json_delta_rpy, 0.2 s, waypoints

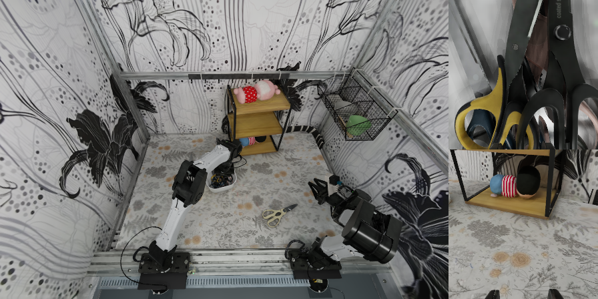R 293 -362 133, 87 47 -16, 48 -88 -2, 36. L 388 73 55, 8 15 -99, 4 -99 -15, 25. Camera -128 62 893, 64 -1 -77, -1 -100 -1

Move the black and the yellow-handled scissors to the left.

{"right": {"position": {"x": 0.4, "y": 0.9, "z": 0.4}, "rotation": {"roll": -0.3, "pitch": -0.1, "yaw": 0.4}}, "left": {"position": {"x": 1.8, "y": 2.3, "z": -6.7}, "rotation": {"roll": -1.5, "pitch": 0.6, "yaw": 0.0}, "grip": 0.29}}
